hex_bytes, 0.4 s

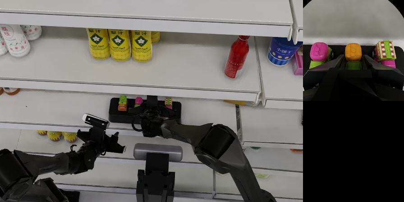R 7 1179 617, 5 76 65, 100 -2 -6, 30. L -140 1148 503, 27 67 69, -93 0 36, 46. Camera 1248, 0 88 48, 100 0 0

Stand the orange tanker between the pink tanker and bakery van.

7FE7FC7E47F98027EE75B80080080080080080073A
